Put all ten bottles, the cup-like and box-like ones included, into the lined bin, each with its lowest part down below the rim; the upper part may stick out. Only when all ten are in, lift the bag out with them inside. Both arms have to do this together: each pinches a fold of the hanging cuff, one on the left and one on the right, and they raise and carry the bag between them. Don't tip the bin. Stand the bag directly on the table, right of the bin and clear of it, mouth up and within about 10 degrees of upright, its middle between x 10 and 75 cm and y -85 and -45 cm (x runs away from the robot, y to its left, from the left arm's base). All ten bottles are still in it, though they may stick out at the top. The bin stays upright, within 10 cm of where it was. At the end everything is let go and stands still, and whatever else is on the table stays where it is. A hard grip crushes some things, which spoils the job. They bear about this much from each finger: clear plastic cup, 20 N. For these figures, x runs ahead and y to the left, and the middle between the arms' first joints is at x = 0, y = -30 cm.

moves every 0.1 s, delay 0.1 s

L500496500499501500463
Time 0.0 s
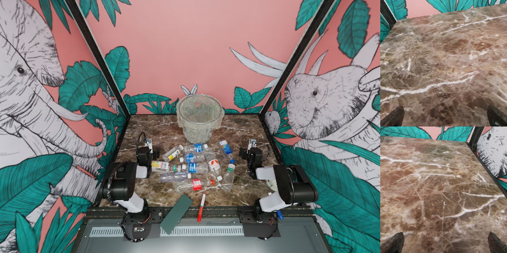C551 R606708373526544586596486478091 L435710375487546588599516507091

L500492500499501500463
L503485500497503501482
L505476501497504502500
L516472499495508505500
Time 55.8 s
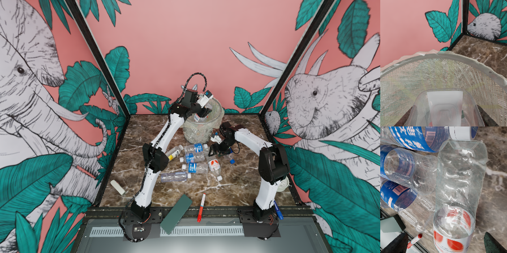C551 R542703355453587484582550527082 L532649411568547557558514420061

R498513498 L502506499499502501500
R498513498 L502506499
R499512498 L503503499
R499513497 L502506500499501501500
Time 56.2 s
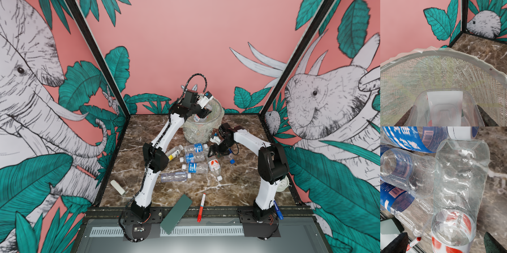C551 R542706355453587484582550527082 L532651411568548556557514419061

R498513497 L502508500498501501500
R498513497 L502508500
R498513498 L503510500498501501500
R498513498 L502511500498502502500
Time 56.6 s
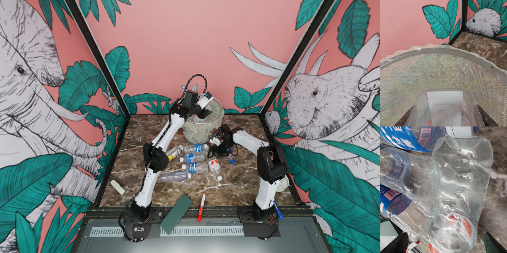C551 R541708354453587484582550527082 L532652411567549555557514419061

R499512498 L502512500498502502500
R499513497 L502514500497502502500
R498513497 L502512500497501502500
R498512497 L502509500
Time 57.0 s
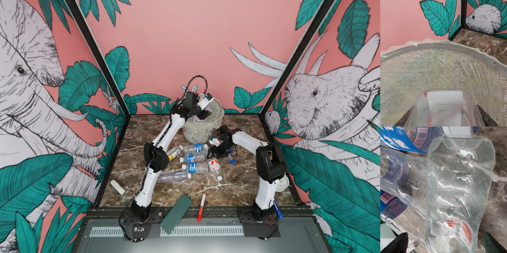C551 R541710354453587484582550527082 L532655411567551554556513418061

R498512498 L502509500
R499513498 L502508499498501501500
R499512498 L502508499
R499513497 L502510499498501501500
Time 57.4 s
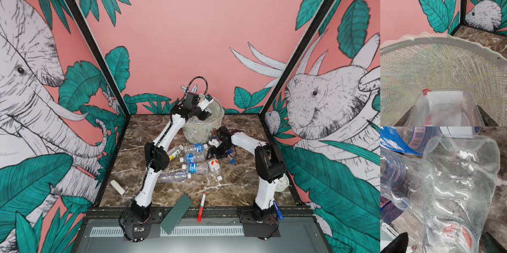C551 R540713354453587484582550527082 L532657411566553553556512418061

R499513497 L502512499497502502500
R499512497 L502514499497502502500
R500510497 L502515500497502502500
R500507498 L502513499497501502500
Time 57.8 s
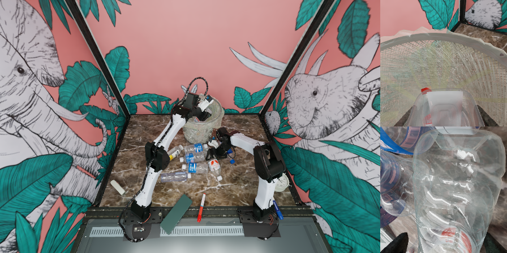C551 R540715354453587484582550527082 L532659411566554552555511418061

R501506497 L502511499498501502500
R501506497 L502512499497501502500
R501506497 L502514499497501502500
R501506497 L502513499497501502500
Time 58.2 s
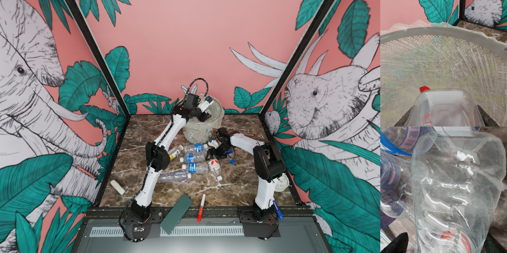C551 R539715354453587484582550527082 L532662411566556551555511417061

R501506497 L502512499497501502500
R501506496 L502512499497502502500
R501504497 L502511499498502502500
R500502499 L502510499498502502500
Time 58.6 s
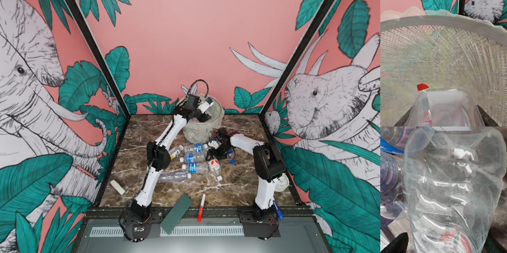C551 R540716353453587483583550525082 L532665411565558549555509417061

L502509498
L502510499498501501500
L502511499497501501500
L502514499497501502500
